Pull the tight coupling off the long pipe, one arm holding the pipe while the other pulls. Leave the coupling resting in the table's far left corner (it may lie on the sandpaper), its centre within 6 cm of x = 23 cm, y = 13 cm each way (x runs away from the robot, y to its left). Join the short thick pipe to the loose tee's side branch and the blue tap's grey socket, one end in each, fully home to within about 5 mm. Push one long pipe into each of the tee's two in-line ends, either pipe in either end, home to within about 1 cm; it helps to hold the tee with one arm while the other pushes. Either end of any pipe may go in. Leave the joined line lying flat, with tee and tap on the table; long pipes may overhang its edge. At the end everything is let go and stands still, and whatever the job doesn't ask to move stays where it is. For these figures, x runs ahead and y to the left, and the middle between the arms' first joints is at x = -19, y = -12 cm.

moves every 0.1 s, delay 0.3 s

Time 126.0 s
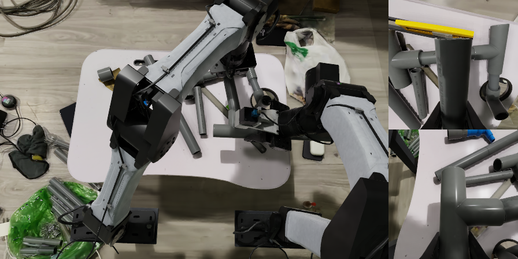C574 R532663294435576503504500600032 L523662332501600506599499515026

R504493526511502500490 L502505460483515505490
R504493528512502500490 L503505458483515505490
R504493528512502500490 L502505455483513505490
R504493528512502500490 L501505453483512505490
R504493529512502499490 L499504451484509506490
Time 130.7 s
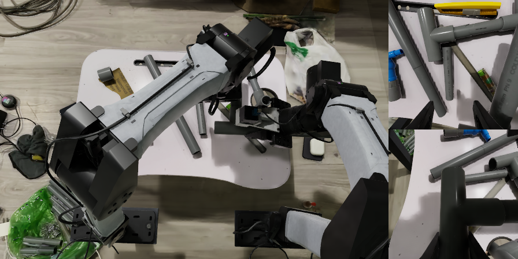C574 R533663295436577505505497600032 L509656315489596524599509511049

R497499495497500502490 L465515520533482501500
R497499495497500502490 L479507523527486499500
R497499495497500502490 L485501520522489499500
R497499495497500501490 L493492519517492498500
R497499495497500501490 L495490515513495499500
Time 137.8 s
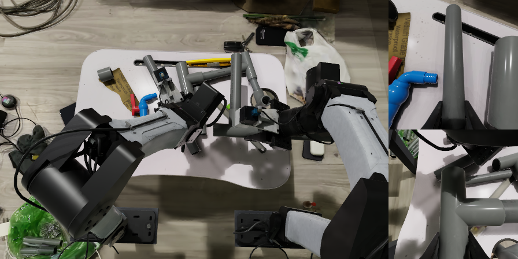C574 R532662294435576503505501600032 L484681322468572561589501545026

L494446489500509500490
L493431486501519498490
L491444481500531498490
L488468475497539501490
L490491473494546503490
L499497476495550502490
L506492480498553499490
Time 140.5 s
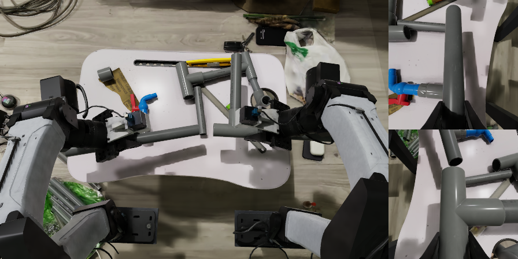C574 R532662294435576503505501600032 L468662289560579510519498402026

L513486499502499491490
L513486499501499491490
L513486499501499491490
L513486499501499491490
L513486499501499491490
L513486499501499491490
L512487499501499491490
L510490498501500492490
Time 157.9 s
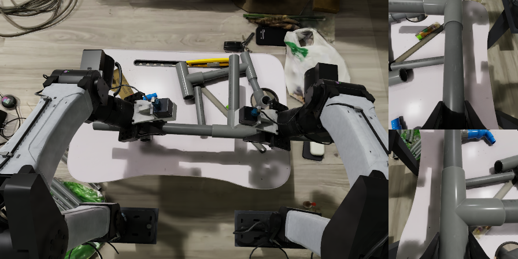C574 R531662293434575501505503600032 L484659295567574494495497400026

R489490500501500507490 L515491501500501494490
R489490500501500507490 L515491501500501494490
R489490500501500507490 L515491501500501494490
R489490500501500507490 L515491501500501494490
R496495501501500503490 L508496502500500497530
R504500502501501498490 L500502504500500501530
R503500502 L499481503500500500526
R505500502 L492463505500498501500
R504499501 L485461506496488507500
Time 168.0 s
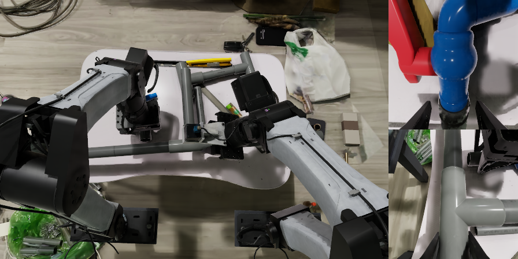C574 R506666287438578494493502600032 L469683300503599483599500513055

L500500501500500500468
L500500501500500500468
L500500501500500500468
L500485501502499500490
L500469502503499500490
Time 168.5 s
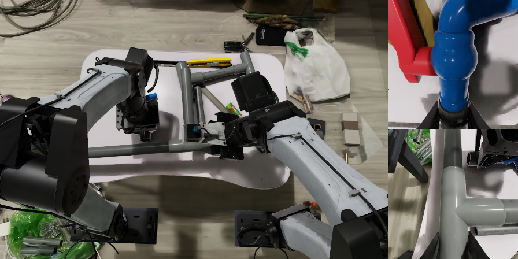C574 R506666287438578495493502600032 L469683300503599483599500513032

L502461520508498501490
L505455541513497502490
R492504496500496500490 L507466559516497502490
R485508492500493501490 L507479564514496503490
R478515488500490501490 L506492564512496503490
R473522485499488501490 L506497566512496503490
R479527489498490501490 L508495568514496503490
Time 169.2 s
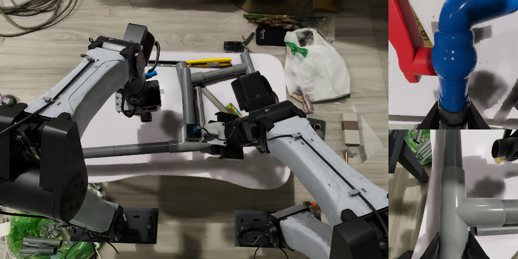C574 R505666287437578494492501600032 L471671313502600496599498515033

R485527495499494501490 L509493571517496502490
R491526500500497502490 L512499551514497502490
R492525500501498502490 L513506530510498501490
R493522500501498502490 L511507513507499501490
R493518500 L509505508505499501490
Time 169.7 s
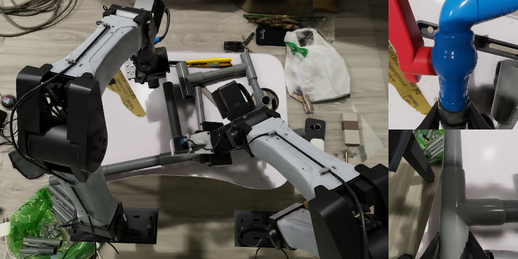C574 R499675282439578486481503598032 L474673336499600508598499520033

R494513501 L503503506504499501490
R495511499 L500501506504499501490
R496509497 L499500506503499500490
R497507496 L498500505
R497506495 L499499505
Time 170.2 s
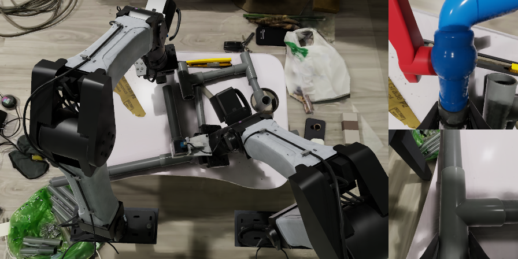C574 R498681283438578488481500598032 L478675339498599512598500520033

R498505495498498500490 L499499505
R498505494497498500490 L499499505
R498505494497498500490 L499499505
R498506494497498500490 L499499504
R498505494497498500490 L499499504
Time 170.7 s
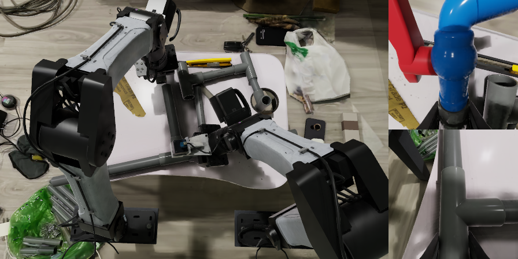C574 R498682284437577489481499598032 L478676340498599513598499520033

R498505494497498500490 L499499505
R498505494497498500490 L499499504
R498505494497498500490 L499498505
R498505494497498499490 L499498505
R498505494497498499490 L499499505
R498505494497498500490 L499499505
R498505494497498500490 L499498505
R498505494497498499490 L499498505
R498505494497498500490 L499498505
R498505494497498499490 L499499505
R498505494497498499490 L499499504
R498505494497498500490 L499499504
R498505494497498500490 L499499504
R498505494497498499490 L499499503
R498505494497498499490 L499499503
R498505494497498499490 L499499503
R498505494497498499490 L498499503
R498505494497498499490 L498499503
R499504495 L499499503
R500504497 L499499502
R501503499 L499499502
R502503499 L498499502
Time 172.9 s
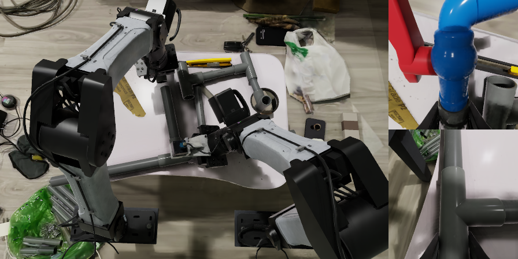C574 R497682283437576487480500598032 L478676340498599514598499520033

R502503500 L498499502
R502503500 L498499502
R502503500500500498522 L499499502
R502503500500500498522 L499499502
R502503500500500498519 L499499502
R502503500 L499499502
R502503500 L499499502
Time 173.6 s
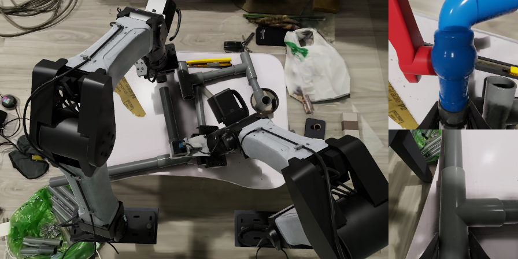C574 R497682282437576486479501598042 L478676340498599514598499520033

R502502500 L499499502
R506484501 L499499502
R510466503501501499500 L499499502
R507456509501514500500 L499499501
R502455514501527501500
R498470514497537501500
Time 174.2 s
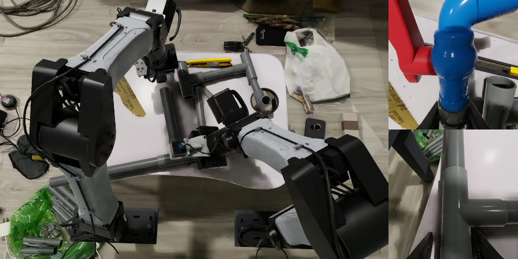C574 R497681282437576485479502598052 L478676340498599514598499520033

R496485514494544500500
R493494517494547501500
R492494525496550502500
R491491532499553503500
R491488536501554504500
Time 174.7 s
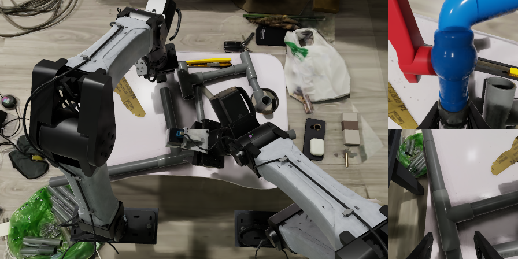C574 R495667285434575505509501600052 L478676340498599515598499521033

R492489536502555505500
R494489537503556506500
R495493538504557506500
R494493539505557507500
R495491539507552507500
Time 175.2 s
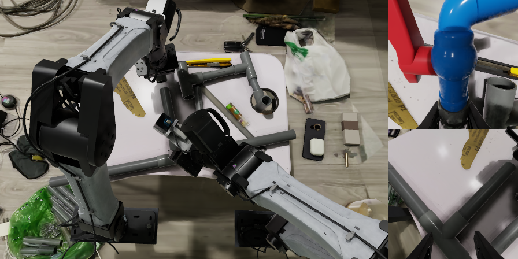C574 R489667289445577533557506582052 L478676340498599514598499521033

R497490535508546508500
R500489530508537507500
R503490523508529506500
R505490518507520504500
R506490514506514503500
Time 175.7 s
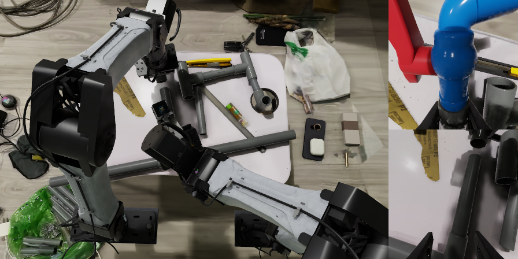C574 R485670296469578555591506542052 L478676340498599514598499521033

R504490512506509502500
R503490511506507501500
R502490511506506501500
R502490510506505501500
R501490510505505501500
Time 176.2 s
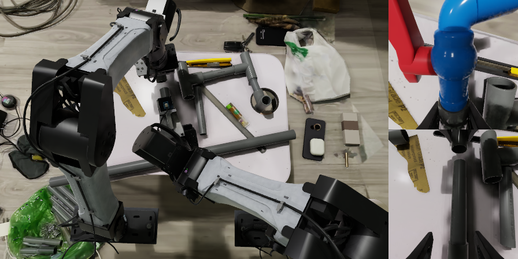C574 R486670298477576561596509526052 L478676340498599514598499521033

R501490510505505501500
R501490510505504500500
R502491509506504500500
R502491509506504500500
R502492509506504500500
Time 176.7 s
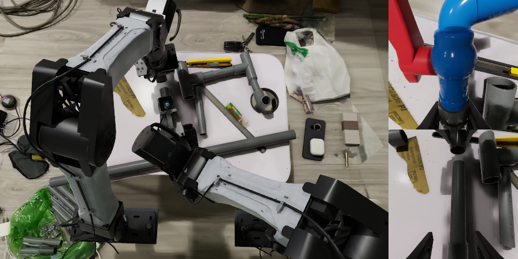C574 R486670299477576561596509525052 L478676340498599514598499521033

R502492509505504500500
R502492509505504500500
R502492509505504500500
R502492509505504500500
R502492509505504500500
R501492508505504501500
R501494507504503501500
R500496505503502501500
R499497504
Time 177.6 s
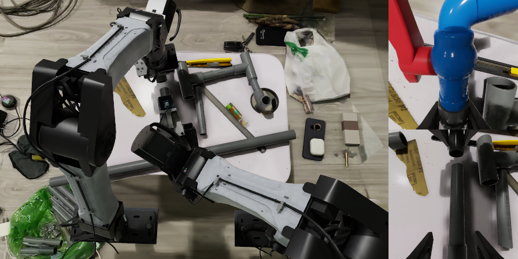C574 R486669300478575563597508524052 L478676340498599514598499521033

R498497503
R498497502
R498497502
R498497502
R498497502
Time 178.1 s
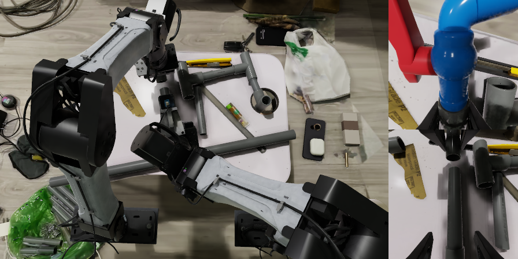C574 R487669300480573565597507522052 L478676340498599514598499521033

R498497502
R498497502
R499498501
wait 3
R499509503
R499518505
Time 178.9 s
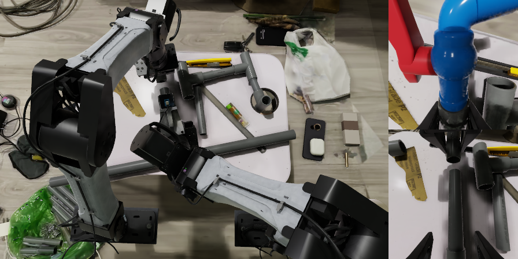C574 R486668301480573566597508522052 L478676340498599515598499521033

R499530507
R501537507
R502533507
R501525507
R500516506
R500513504
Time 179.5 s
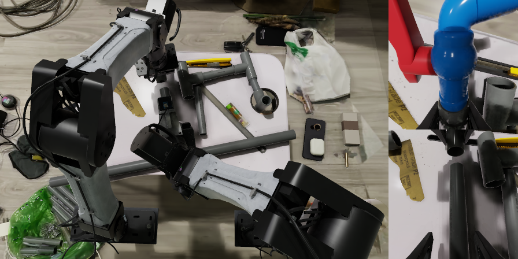C574 R485676303480573566597507521052 L478676340498599515598499521033

R502510501
R504509499498498499500
R505508498498498498500
R506509497497498498500
R506509497497498498500
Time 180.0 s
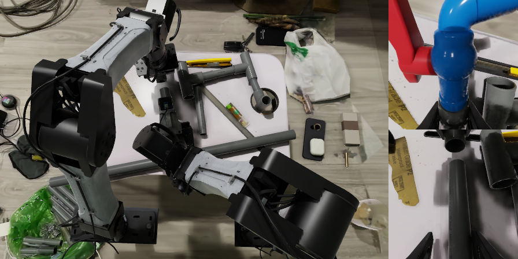C574 R484680305479571568597509521052 L478676340498599515598499521033

R506509497497498498500
R506509497497498498500
R507509497497498497500
R507509497497498497500
R507509497497498497500
R506509497497498497500
R506509497497498497500
R506509496498498498500
R506508496498498498500
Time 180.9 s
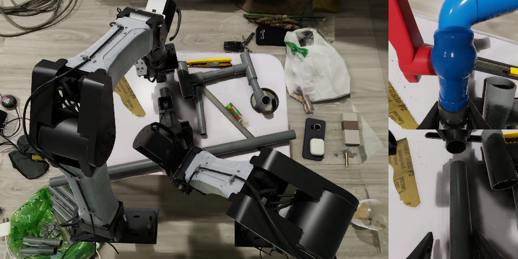C574 R483680305478571567597510521052 L478676340498599515598499521033

R506508497498499498500
R504506498
R503506498
R504505498
R504506498
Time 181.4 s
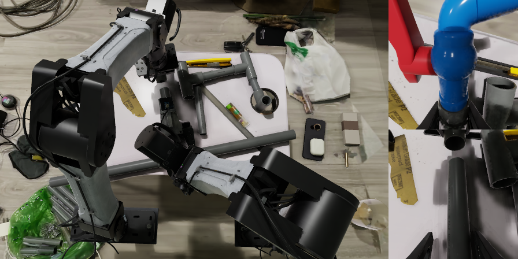C574 R484681305478571567597509521052 L478676340498599515598499521033

R503505498
R503505498
R503505498
R504505498
R504505498
R504505498
R504505498
R504505498
R503505498
R501503499
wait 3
R500500500500499499460
R500500500500500499460
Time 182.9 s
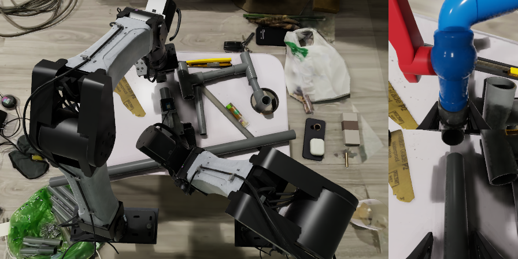C574 R485682304479572566597509522052 L478676340498599515598499521033

R500500500500500500466
R500501500500500500474
R500501500500500500474
R500501499500500500474
R500498500502500500490
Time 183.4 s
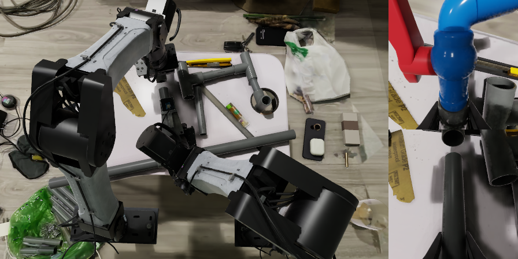C574 R485682305479572566597508522027 L478676340498599515598499521033

R500496500505500501490
R500494500507500501490
R501493500508500501490
R502494501507501501490
R503495500505501500490
R503497500504501499490
R503497500503501499490
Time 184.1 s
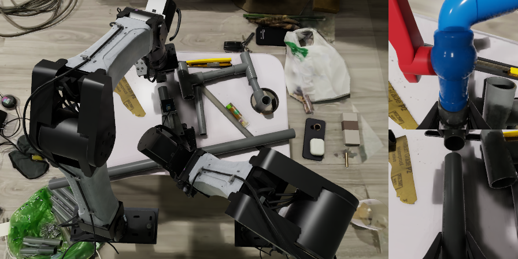C574 R485681305477569569597509523027 L478676340498599515598499521033

R503498500503501499490
R503498500
R503498500
R503498499
R503498499
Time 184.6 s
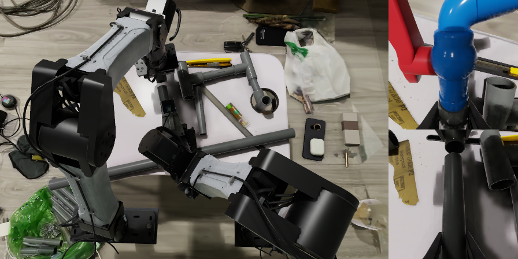C574 R485681305476567570597510523027 L478676340498599515598499521033

R503498499
R503498500
R503498499
R503499500
R503499500
R503499500
R503499499
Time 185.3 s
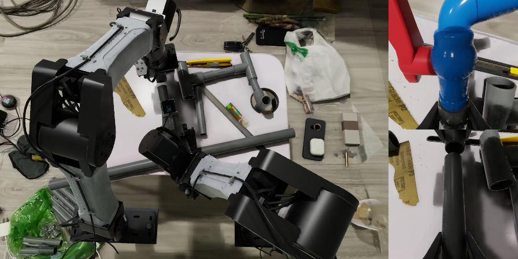C574 R485680305476567571597510523027 L478676340498599515598499521033

R503499500
R503499500
R503499499
R503499500
R503499500
R503499499
R503499499
R503499500
R503499500
R503499499
R503499499
R503499499
R503499500
R503499499 L499499496503500501490
R503499500 L499499491506501502490
R503499500 L499499491506501502490
R503499499 L502498496506500501490
R503499500 L503499501505500501490
R503499500 L502502500
R503499500 L501502501
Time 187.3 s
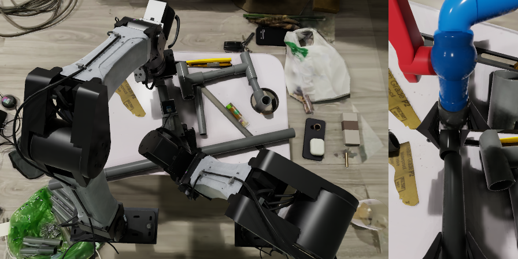C574 R485680305476566571597510523027 L477675337496598518598500520033

R503499500
R503499500
R503499500
R502500500
R502500500
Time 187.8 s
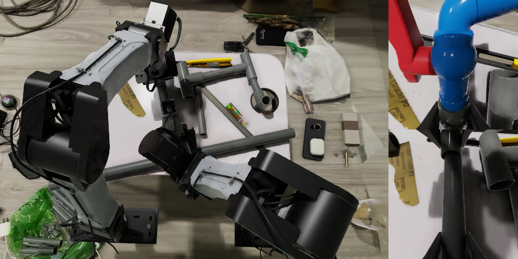C574 R485680305476566571597510523027 L478675337496598521598500519033

R502500500
hold
hold
hold
hold
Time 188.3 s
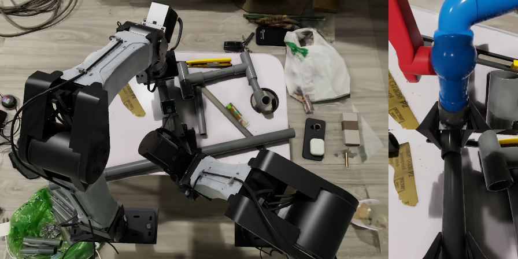C574 R485680305477566572597509523027 L478675337496598521598500520033

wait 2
L501499499
L502498499501501500490
L502503500
L501507501
L500512501
L499515501
L499514501
L498512500
R498496503501501502490 L499514493492500500490
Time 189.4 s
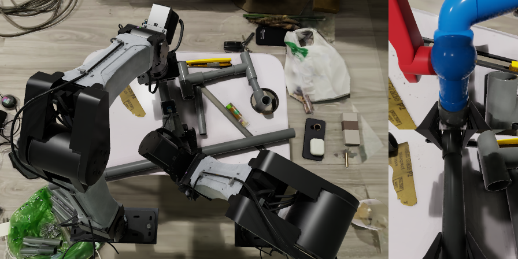C574 R485680305478566572597508523027 L479676338496597524598499520032

R497493505502502503490 L499517486486501499490
R496489508504502504490 L500518479480501498490
R494486510505503505490 L502519474476501497490
R493482513506503506490 L502518469473501497490
R491479515507504508490 L501517464471501496490
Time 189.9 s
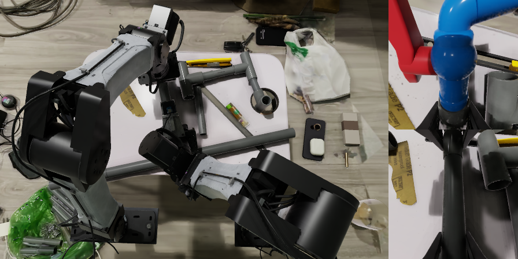C574 R485680305478566572597508523027 L479677337496598522598499519032

R490478515508504508490 L502515461470501496490
R490477516508504508490 L502513457470501496490
R489476516508504509490 L502510455470501496490
R489475517509504509490 L501508453469501496490
R489475517508504509490 L501505452471501496490
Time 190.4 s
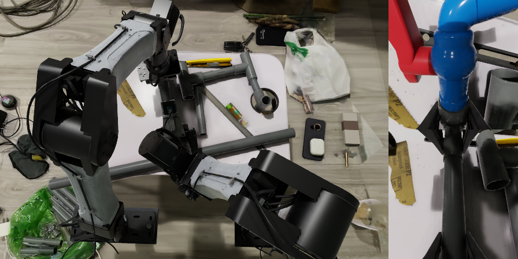C574 R486680305478566572597507523027 L479678336498600508598501520032

R489476517508504510490 L501503451472502497490
R488478515507503510490 L500504457478502498490
R488478515507503510490 L500505456480501499490
R489478515506503510490 L499506456480501499490
R489478515506503510490 L499506453480501499490
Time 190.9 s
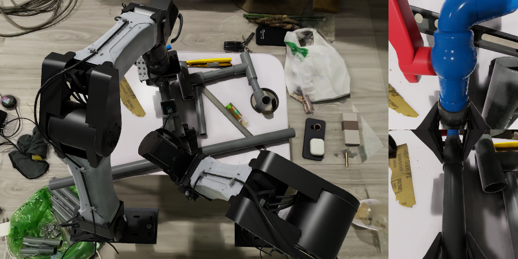C574 R486680305479565573597506522027 L480678333501600496598500520032

R488478516507504510490 L499505451481501499490
R488477516507504510490 L500504452481501499490
R489476517508505510490 L500503452481501500490
R489476518508505511490 L501502452482501500490
R489476518508505511490 L501502452482501500490
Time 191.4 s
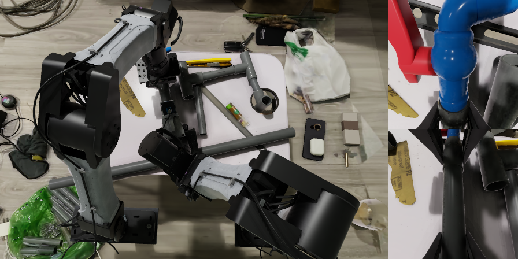C574 R486680305479566572597506523027 L480679332502600495598499520032

R489476518508505511490 L500502454482501500490
R489476518508505511490 L500502458481501500490
R489476518508505511490 L499502459481501500490
R489476518508505511490 L499502459481502500490
R489476517508505510490 L499502459481502500490
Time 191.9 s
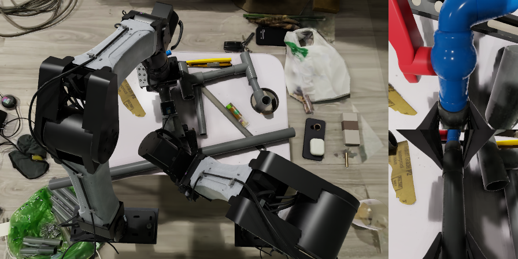C574 R486680305479566572597506523027 L481679329502600496598499521033

R489477517508504510490 L499502459481502500490
R489477517508504510490 L499502459481501500490
R489477517508504510490 L499502459481501500490
R488475518508505511490 L499502457481501500490
R488473519509505511490 L498503454481501501490
R487471520510505512490 L498503451481501501490
R486469522510505513490 L498504448480501501490
R486469521510505513490 L498504449480501502490
R486469521510505512490 L498504449479502502490
R486469521510505512490 L498504449478502502490
R486469521510505512490 L498504449478502502490
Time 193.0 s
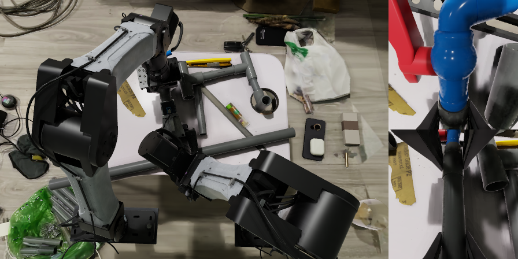C574 R486680305479566572597506523027 L481679329503600498598498521033

R486469521510505513490 L497504449478502502490
R486469521510505513490 L497504449478502502490
R486469521510505512490 L498504449478502502490
R486469521510505512490 L498504449478502502490
R486469521510505512490 L498504449478502502490
R486469521510505513490 L498504449478502502490
R488477516507504510490 L497504460481502502490
R491485510504503507490 L498504470484502501490
R492491506501502505490 L497505479487502501490
R494497502497501503490 L497507487491502501490
R495502499494500502490 L497511490491502501490
R496507496491499501490 L497515493491501500490
R497509494490498500490 L497516495491501500490
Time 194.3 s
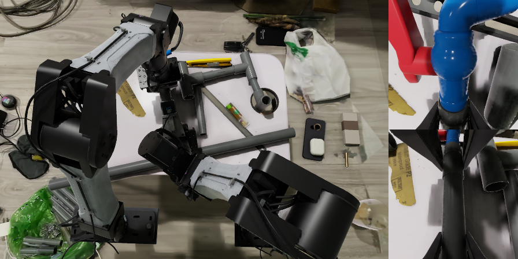C574 R486680305479566573597506522027 L481678329503600498598498521033

R496510492490498501490 L496516496492501500490
R495508492491497501526 L496512496493501501490
R494507493493497502526 L496509496494501502490
R493506494494497502523 L495508497495501502490
R493508490493496501500 L496506500496501501490
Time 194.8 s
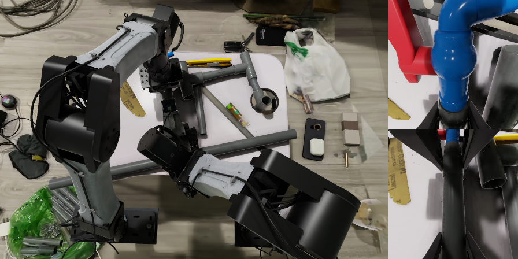C574 R487681305482569570598505521028 L482681329505600495598496521033

R493508488493496501500 L496505502497501501490
R493509488493496501500 L496505501497501501490
R494510488493496501500 L497505502
R496497484493495500500 L497506501
R497484480493495500500 L497506500
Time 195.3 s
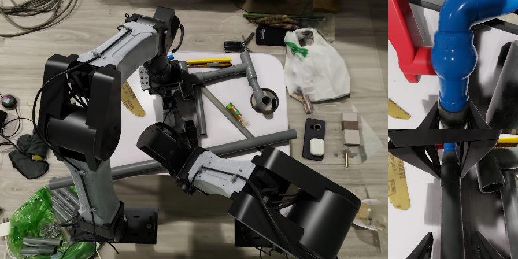C574 R487680307482569570598506519052 L482682328504600493598498521033

R507470479493495500500 L497505499
R517464479493496500500 L497505498
R534474480492495498500 L497506497
R546488482491495495500 L497506496
R548504482489494493500 L497506496
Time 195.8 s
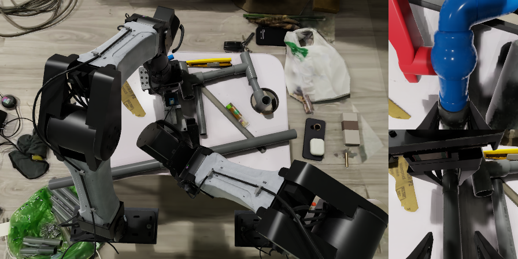C574 R488670306480567571598509519052 L482682328504600492598498521033

R540513479487491492500 L497506496
R524517478487489493500 L496505498
R514518479488489495500 L496505498
R503521479488489496500 L496505498
R497523480489489496500 L497504498
